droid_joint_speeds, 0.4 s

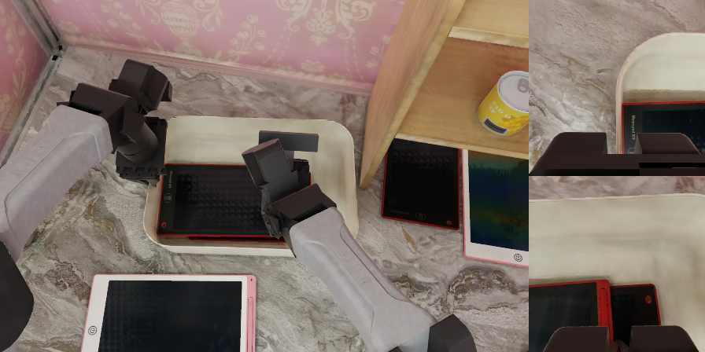R joints 39 139 113 -31 19 25, 467 13 22, 61 6 -79, 12 -99 2, 0. L joints -8 126 107 -58 -5 -17, 440 247 66, 24 5 -97, 17 -99 -1, 3. Camera 165 -6 775, 42 8 -91, 19 -98 1

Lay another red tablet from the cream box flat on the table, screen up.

[-0.11, -0.45, -0.73, 0.81, -0.45, 0.29, 1.00, 0.02, 0.00, 0.01, -0.02, 0.00, 0.02, 1.00]
